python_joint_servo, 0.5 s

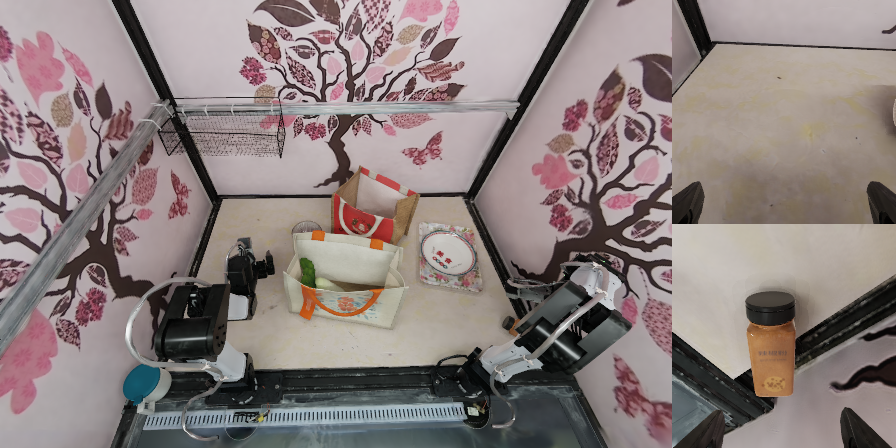R joints -55 86 63 -65 4 -107, 141 -526 118, -4 -8 -100, 79 -61 1, 72. L joints 1 91 19 50 -4 -1, 382 330 96, 93 10 -36, 10 -99 -1, 96. Camera -131 68 878, 64 -2 -77, -3 -100 1
right.servo_j([-0.960, 1.494, 1.101, -1.135, 0.073, -1.874])
right.gripper.move(0.072)
left.servo_j([0.020, 1.581, 0.334, 0.867, -0.063, -0.024])
left.gripper.move(0.096)

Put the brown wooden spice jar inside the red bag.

right.servo_j([-0.961, 1.501, 1.098, -1.151, 0.065, -1.874])
right.gripper.move(0.073)
